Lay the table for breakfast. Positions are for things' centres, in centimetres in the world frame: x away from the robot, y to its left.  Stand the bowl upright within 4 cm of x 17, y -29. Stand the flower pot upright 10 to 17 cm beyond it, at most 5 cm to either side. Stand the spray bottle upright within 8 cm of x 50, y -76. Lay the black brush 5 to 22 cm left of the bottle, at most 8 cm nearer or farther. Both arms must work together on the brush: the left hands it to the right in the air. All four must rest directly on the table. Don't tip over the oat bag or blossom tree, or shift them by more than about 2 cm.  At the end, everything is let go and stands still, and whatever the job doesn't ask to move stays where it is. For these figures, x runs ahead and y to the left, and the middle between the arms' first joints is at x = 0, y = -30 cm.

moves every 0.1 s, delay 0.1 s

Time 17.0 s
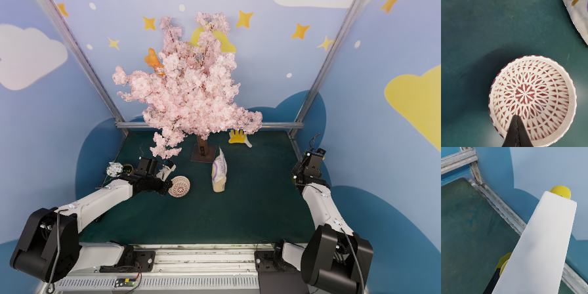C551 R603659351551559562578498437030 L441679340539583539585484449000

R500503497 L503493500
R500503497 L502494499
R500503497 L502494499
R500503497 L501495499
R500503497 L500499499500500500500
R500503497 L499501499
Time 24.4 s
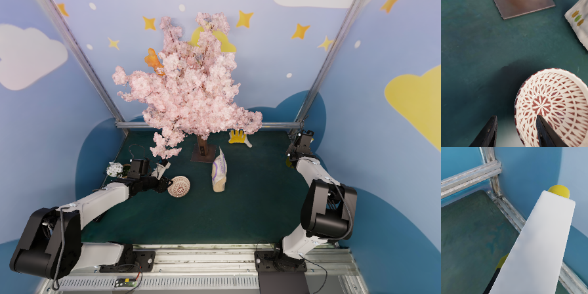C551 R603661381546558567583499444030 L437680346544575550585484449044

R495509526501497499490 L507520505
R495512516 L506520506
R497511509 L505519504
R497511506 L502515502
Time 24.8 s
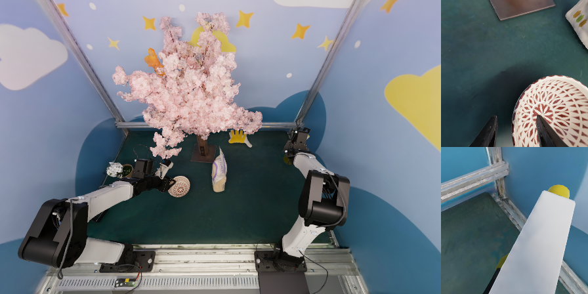C551 R603664388545558568584499445030 L439683348545574549584484448044

R497513504 L500511501
R497513502 L499510499
R496516500 L499511498498498501493
R496517500 L499512498498498501493
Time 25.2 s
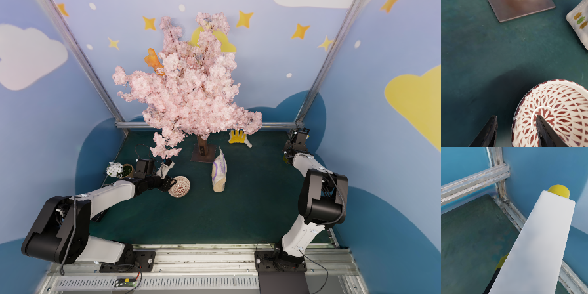C551 R603665389545556569584500445030 L440683349546574550584484448043

R496517500 L498512497497498501486
R496518500 L498512497497498501486
R496517500 L499513496497498501486
R496516500 L498513496497498501486
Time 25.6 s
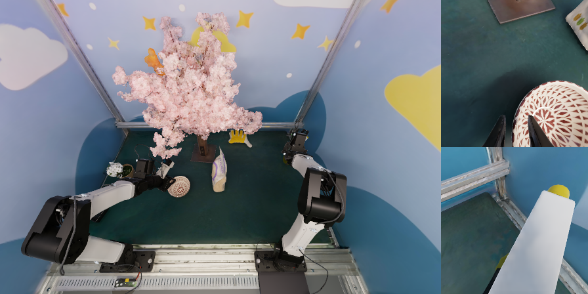C551 R603668389545556569584500445030 L440683349546573551584484448024

R496514500 L498513496497498501487
R496511500 L498513496497498501490
R496511499 L498512496497498501492
R496511499 L499512496496498501494
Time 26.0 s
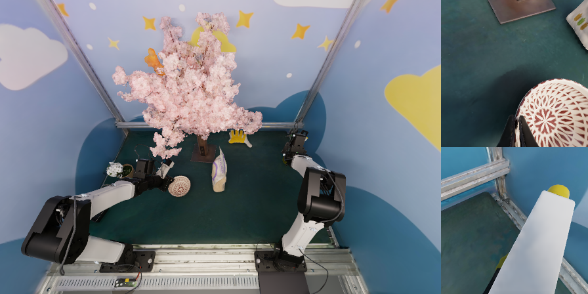C551 R603669389545556570584500445030 L440683350545573551584484448007

R496511499 L499512496497498501495
R496511499 L499512496497498501495
R496511498 L499512496497498501495
R496511498 L499512496497498501494
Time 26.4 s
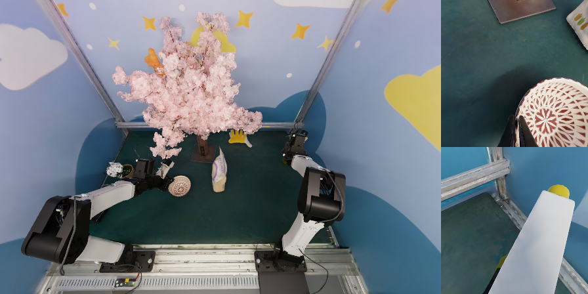C551 R603669389545555570584500446030 L440683350545573551584484448006

R497510498 L499512496496498501494
R497510498 L499512496497498501494
R497510497 L499512496497498501494
R497510498 L499512496497499501494
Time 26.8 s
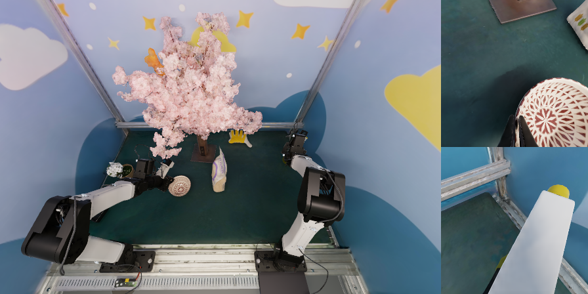C551 R603669389545555570584500446030 L440683350545573551584484449006

R497510497 L499511496497499501494
R497510497 L499511496497499501494
R497510498 L499511496497499501494
R497510498 L499511496497499501494
R497510497 L499511496497499501494
R497510497 L499511496497499501494
R497510497 L499511496497499501494
R497510497 L499511496497499501494
R497510498 L499511496497499501494
R497510497 L499511496497499501494
R497510497 L499511496497499501494
R497510497497499501490 L499511496497499501494
R497510497497499501490 L499512496497499501494
R497509497497499501490 L499511496497499501494
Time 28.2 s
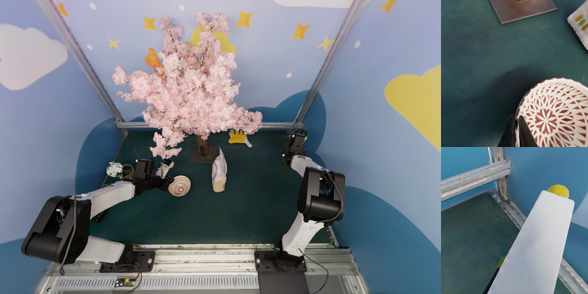C551 R603669390546555570584499446030 L440683350545573551584484449006

R497509497497499501490 L499511496497499501494
R497509496497500501536 L499511496497499501494
R497509496497500502536 L499511496497499501494
R498508497497500502523 L499511496497499501494
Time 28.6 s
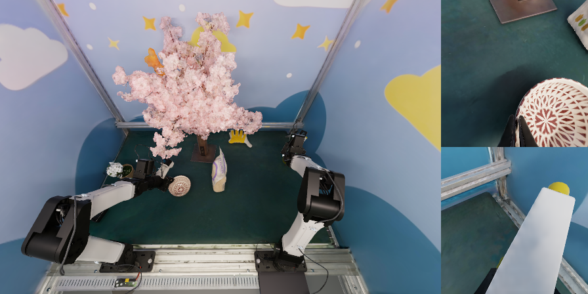C551 R602670389545555570584499446053 L440683350545573551584484449006

R499504498 L499511496497499501494
R500502498 L499511496497499501494
R500502498 L499511496497499501494
R494501489 L500500494497499501494
R487500480 L502489493497499501494
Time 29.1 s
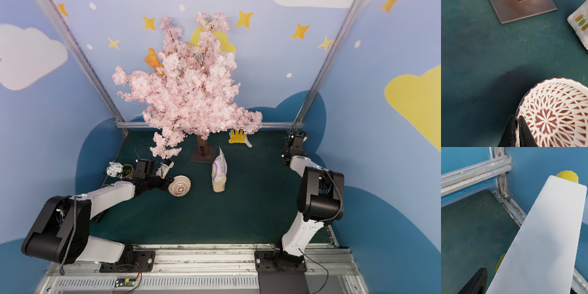C551 R602671389545556570584498446065 L440683350545573551584484449006

R482498471 L504476489497499501494
R480485471 L507462485497500501494
R482482470503501500500 L509449489
R485481469502500500500 L515453485
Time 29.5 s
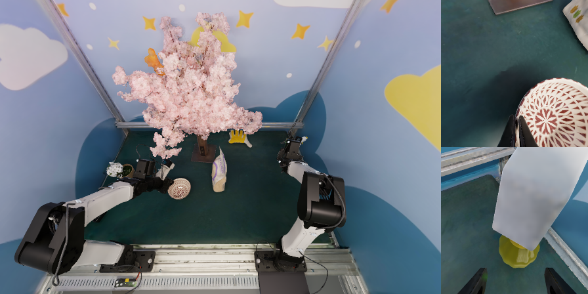C551 R595674381542559569586497449065 L441680345543577547584484449006

R486482467501498500500 L520466476502498498494
R486481466501496501500 L522480465
R485482466499492501500 L522492463498497498494
R484485467497488502500 L520499464498495499494
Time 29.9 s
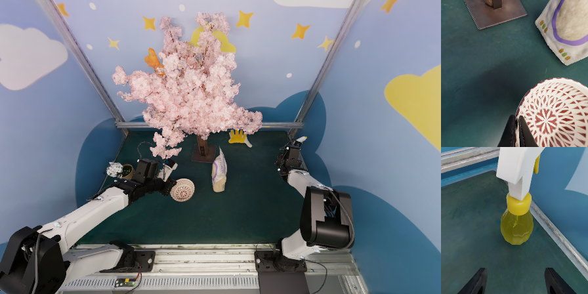C551 R590671371540559570587498452065 L449670337545575548583485446006

R483487467496485502500 L521500467499494499494
R487491475496487502500 L514497480501494498494
R488493473495487502500 L515493484502493498494
R487494470494486502500 L519491484503493497494
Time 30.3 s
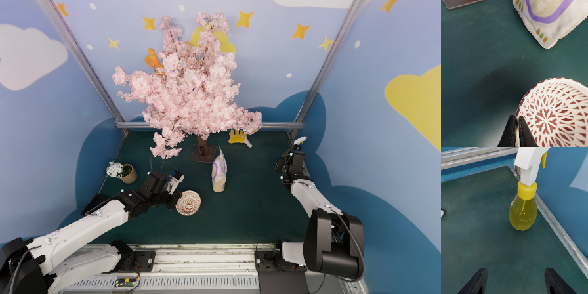C551 R584667363530560574593499463065 L456672324545577545582484445006

R484494464493484502500 L527490478503494497494
R488493471495487502500 L520490484502494497494
R485494468494485502500 L515495491503492497494
R483497465493484502500 L511499495503492497494
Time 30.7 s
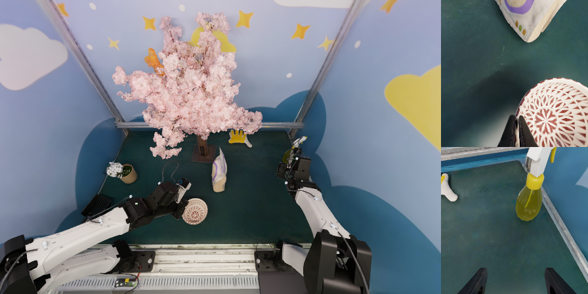C551 R581664355520563575597498475065 L464672315545578544582484444006

R483497463493484502500 L511502496503493497494
R483496467494486502500 L510507500503495496494
R485498471494487503500 L507509507504494496494
R487502477494490503500 L505505510504495495494
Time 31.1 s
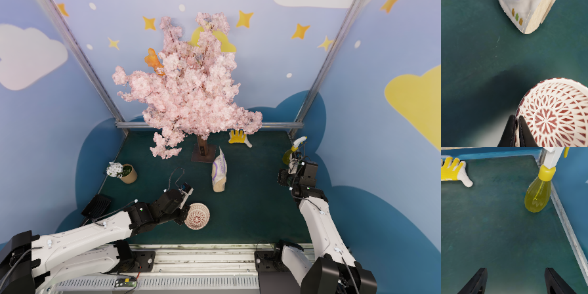C551 R577661347510565575599498489065 L466676311543579544583485447006

R492502483495494502500 L507501510505496495494
R494502488496496502500 L509498511505497494494
R496500491498498502500 L509495511505497494494
R497498493 L507497509504497495494
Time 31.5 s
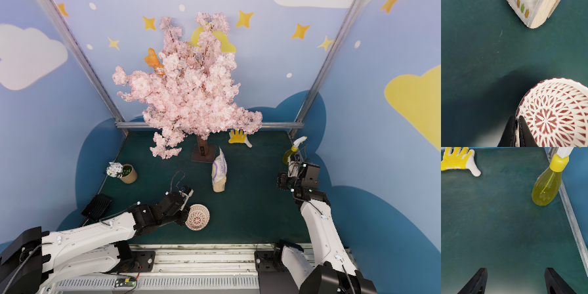C551 R575662343505569573600499495065 L466681312542579545584485448006

R498497494 L507497509505498495494
R499497494 L507498509504498495494
R499497494 L506499509504498495494
R499497494 L507499509504498495494
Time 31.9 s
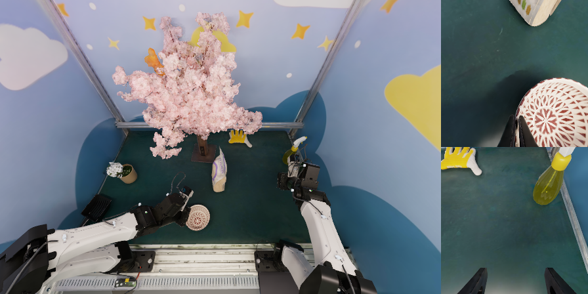C551 R574663343504569573600499495065 L466683312542578546584485448006

R499497494 L506500508504498496494
R499497494 L505499507503498497494
R500497495 L504499506502498497494
R500499496 L503499505502498498494
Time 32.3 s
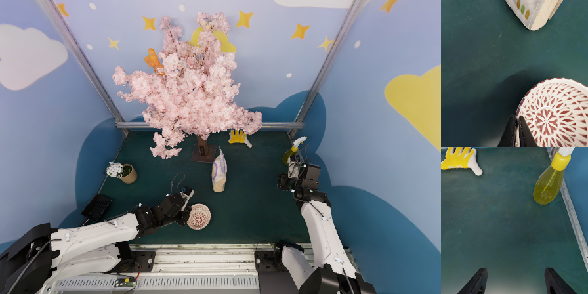C551 R574662342503569573600500495065 L467683313544577547584484448006

L503499505502498498494
L502499505502498498494
L502498505502498498494
L502498504502498498494
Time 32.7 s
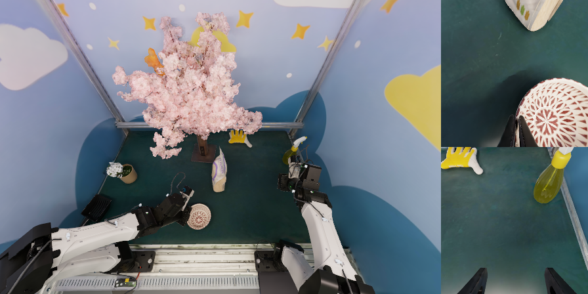C551 R574662341503569572600500496065 L467683313544576547584484448006

L502499504
L502498504
L502498504
L501497504
L500497503
L500496503501498498536
L500497503501498498536
L500497503501498499525
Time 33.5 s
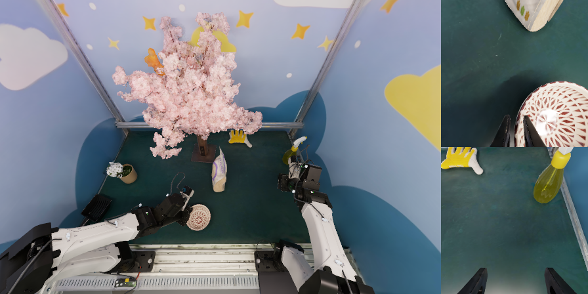C551 R574662341503569572600500496065 L467683313544576548584484449028

L500497503
L499497503
L500497503
L497486500
L494476497
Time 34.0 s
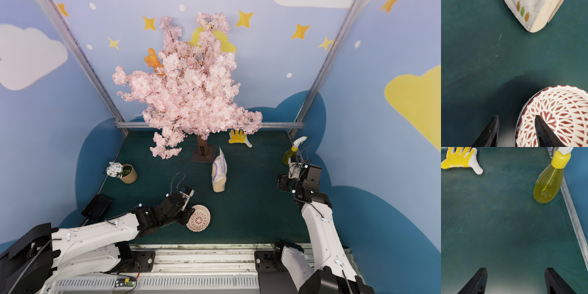C551 R574662341503569572600500496065 L467683313544576548584483449041

L486456493503497500500
L480441492503495500500
L469456501506488504500
L459480509507481508500
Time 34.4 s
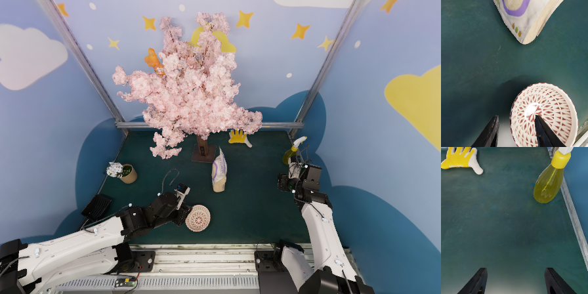C551 R574662341503569572600500496065 L465669311547571552584481449041

L451505515507476513540
L450511519508473513540
L450509523510472511532
L451505525512472510512
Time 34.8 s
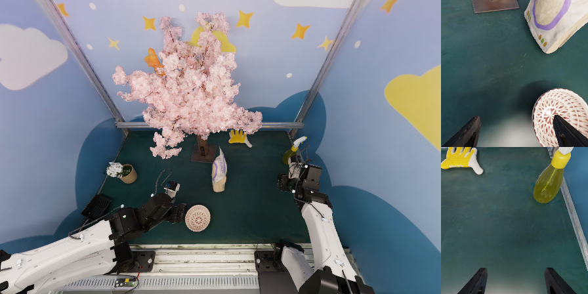C551 R574662341503569572600500496065 L455667315531570564593491465083

L451501527514471509506
L453498527515471508500
L455498527516472507500
L455498527516472507500
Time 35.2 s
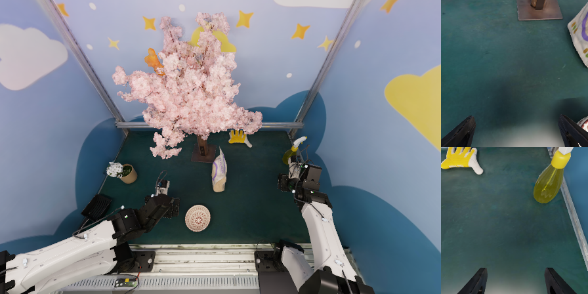C551 R574662341503569572600500496065 L443670321508565576599501488092

L455498526517472507500
L456496526517472507500
L457495525517472507500
L457493524518472507500
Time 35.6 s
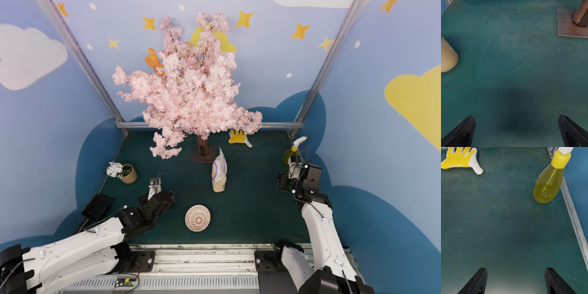C551 R574662341503569572600500496065 L431672328484556582599509514092

L457493523518472507500
L457493522518472507500
L457493521518472507500
L458492520519473507500
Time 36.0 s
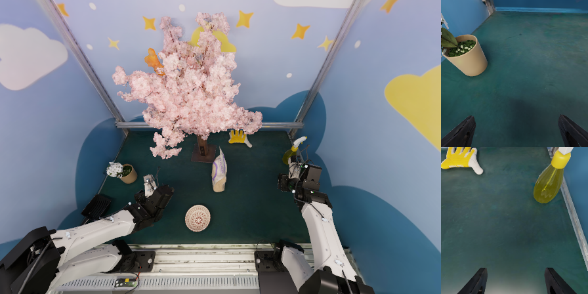C551 R574662341503569572600500496065 L419674335459544580591512539092

L458492519519473508500
L459491519519473508500
L459491518519473508500
L461488519519473508500
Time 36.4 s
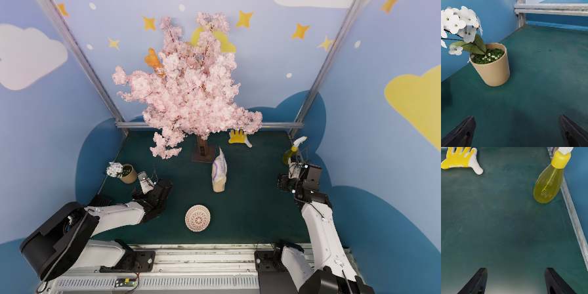C551 R574662341503569572600500496065 L407676341438530572577512562092

L465486520518476507500
L470486518516480506500
L474488513513484506500
L478490509510486506500
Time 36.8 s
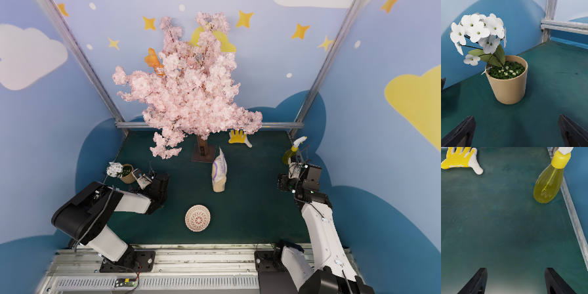C551 R574662341503569572600500496065 L398677347422518560562506578092

L482492508507490505500
L484493507505493503500
L486495505503494503500
L487497504502495503500
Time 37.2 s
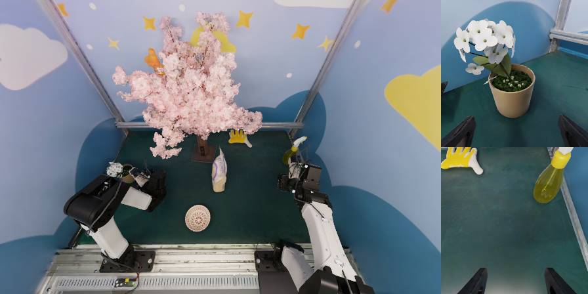C551 R574662341503569572600500496065 L393676350418512555556502583092

L489500504501496503500
L489500505500497502500
L490499504500497502500
L493499504
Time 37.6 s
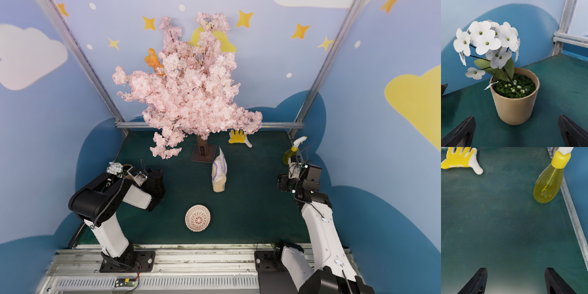C551 R574662341503569572600500496065 L390676351416510554554501584092

L495500503
L497500502
L496500502
L496501502
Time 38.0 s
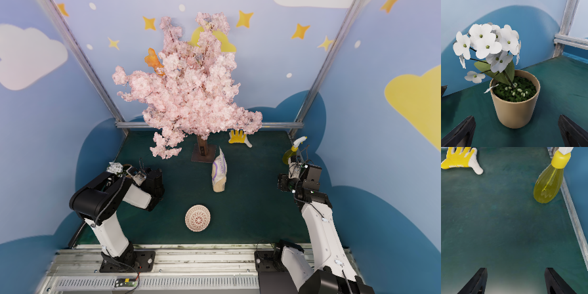C551 R574662341503569572600500496065 L390676351416509553553501584092

L496501502
L497501501
L497501501
L497501501
L496501501
L497501501
L497502501
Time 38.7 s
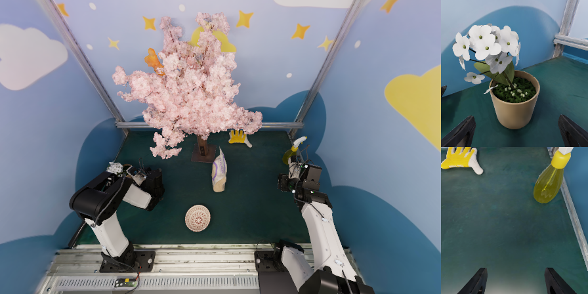C551 R574662341503569572600500496065 L390676352416509553553500585092

L497502500
L497502500
L497501500
L497501500
L497502500
L497501500
L497502500
L497501500
L497501500
L497501500
L497501500
L497501500
L498501500
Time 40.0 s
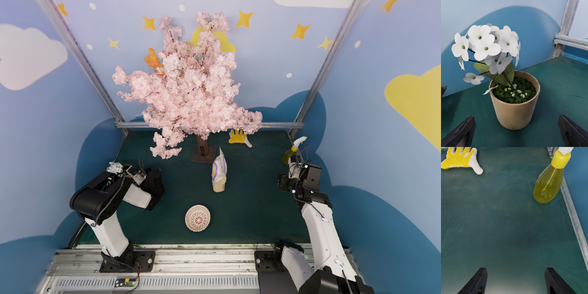C551 R574662341503569572600500496065 L389676352416509553553501585092

L498502500
L499502499
L499501499
hold
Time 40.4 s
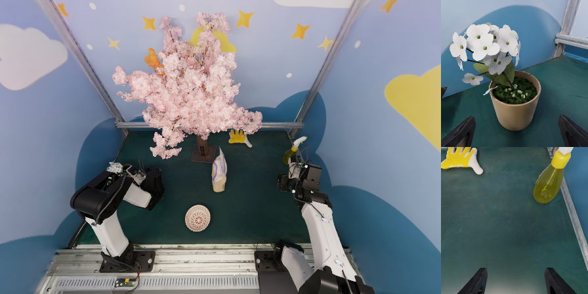C551 R574662341503569572600500496065 L389676352415509552553502585092

hold
L494505503500496501500
L489511506500493501500
L484513509501490502500
L482511508502489502500
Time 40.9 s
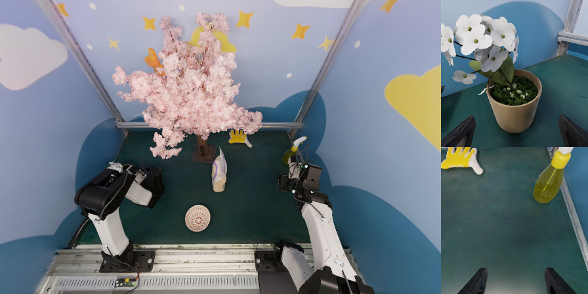C551 R574662341503569572600500496065 L387679354414510550550503586092

L483505507503489502500
L484501505503489502500
L484499504503490502500
L484500502501490502500
